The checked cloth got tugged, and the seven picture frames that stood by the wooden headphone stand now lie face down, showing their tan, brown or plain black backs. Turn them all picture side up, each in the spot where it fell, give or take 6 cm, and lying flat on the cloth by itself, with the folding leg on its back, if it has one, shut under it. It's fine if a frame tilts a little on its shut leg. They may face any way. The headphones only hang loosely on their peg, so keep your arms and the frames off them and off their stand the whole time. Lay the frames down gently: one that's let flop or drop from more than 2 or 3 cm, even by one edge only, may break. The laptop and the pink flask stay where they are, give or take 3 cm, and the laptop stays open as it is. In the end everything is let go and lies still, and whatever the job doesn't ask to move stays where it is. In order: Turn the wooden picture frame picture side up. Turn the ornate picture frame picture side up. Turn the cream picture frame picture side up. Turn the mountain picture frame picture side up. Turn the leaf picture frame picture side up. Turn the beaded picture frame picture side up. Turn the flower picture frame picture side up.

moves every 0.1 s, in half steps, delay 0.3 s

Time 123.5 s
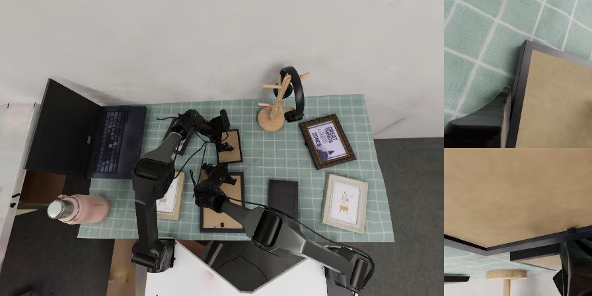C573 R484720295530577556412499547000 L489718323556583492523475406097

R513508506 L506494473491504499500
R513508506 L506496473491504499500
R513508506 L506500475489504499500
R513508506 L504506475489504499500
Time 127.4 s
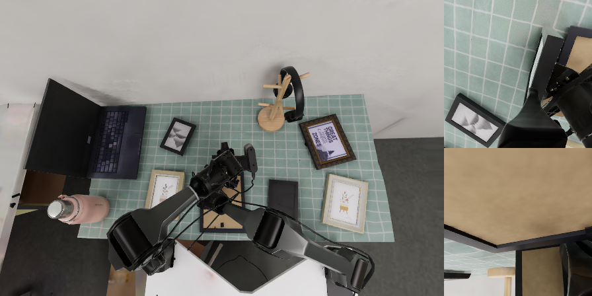C573 R488719294531576557411502546000 L488687289491596527509528404052

R471466444501494504500 L508524510520498496500
R475472449501494502500 L508524512515500495500
R478476453 L510522511511500494500
R480474458501496504500 L510522511509500495500
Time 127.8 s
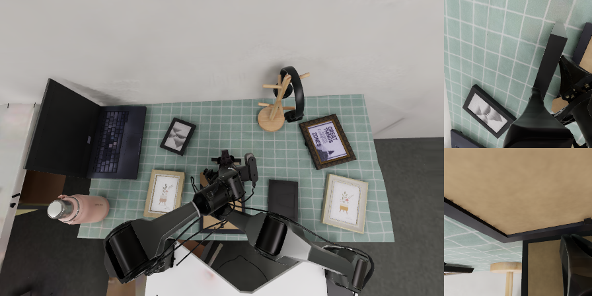C573 R486716289530576558410503543000 L487688288488590542508543410048

R483474461 L509522510507500496500
R482472464501498504500 L511522509506502494500
R480472465501496504500 L511522509506502494500
R481472468 L512520511504502494500
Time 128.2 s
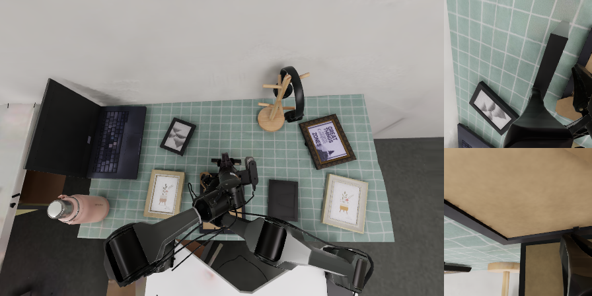C573 R484716285529576558409504540000 L487688287486586548508550414048

R484472471 L515520512502502493500
R488472477 L515520512499502492500
R489472478 L513520513497502492500
R489472480 L513520513497504492500
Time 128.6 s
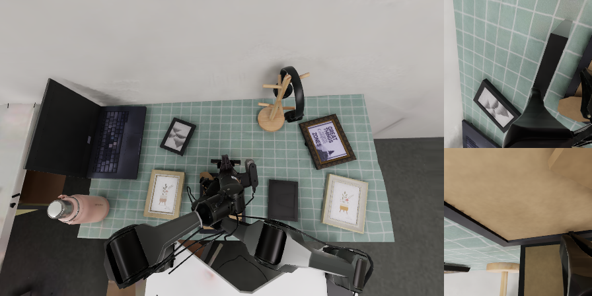C573 R483716283528576559408504539000 L486688287485584552508553416048

R489474480 L514518510497504492500
R492478484 L511516509498504494500
R496488489 L512518504496504495500
R500496494 L511518503496504495500
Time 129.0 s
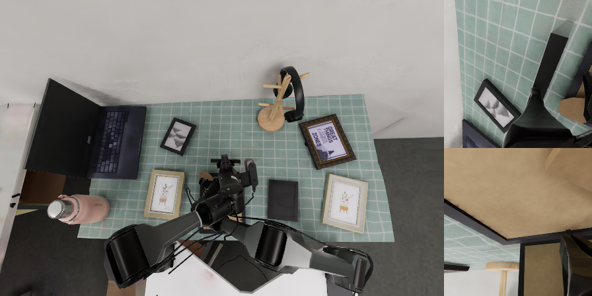C573 R482715282527576559408503538000 L486688288485584552509554416048

L511518503496504495500
L511516503497504497500
L511516503
L511518503497504497500
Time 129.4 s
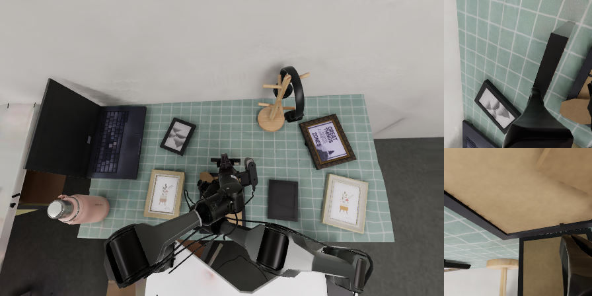C573 R481712280526576559408502539000 L486688288486584552509554416048

L511518503497504497500
L511518503496504495500
L511516503496504495500
L511516501
L510516499
L510516499
R489494474502494499500 L509516503
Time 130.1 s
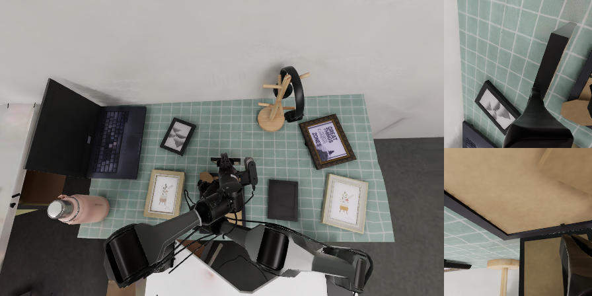C573 R481713280527576559408502539000 L486688289487584552509554416048

R478490446502486499500 L511516507
R472488435502484499500 L511516509
R470484430504480499500 L511516513
R474484428504480499500 L510516518
R484486451504484499500 L511516513
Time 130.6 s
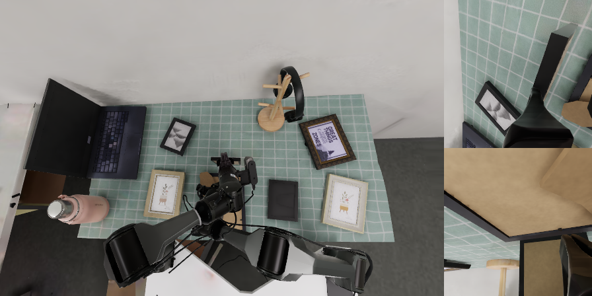C573 R479712273524576560406502534000 L486688289487584553510554416048

R484486453504484501500 L511516507
R484484451504484501500 L511516503
R485484448504482501500 L506490498498500501500
R482486445504482501500 L499462498501500502500
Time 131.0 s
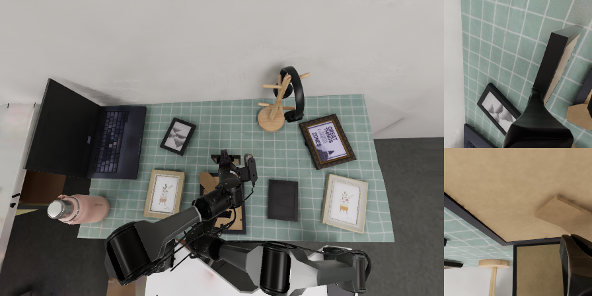C573 R476710262518576563403502525000 L487688292488584553510554416048

R487488454504484501500 L507468508501502497512
R489488461504486501500 L517476520504504492512
R493490479504490501500 L522478541506522487528
R494494494504494501500 L521478558506538487523
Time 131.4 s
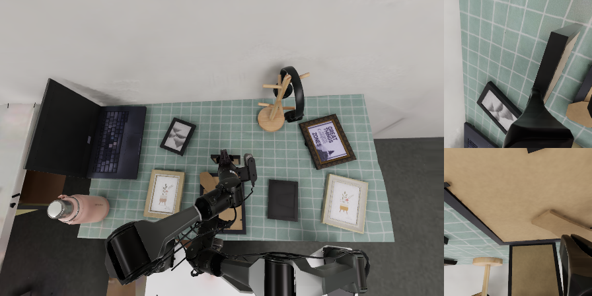C573 R474708254513575565402502518000 L485688291485585551509553415051

R497496503 L525498555503534489526
R497496505 L524514541501522489516
R497496505 L525518513494512489488
R496496506 L525518494491508490481
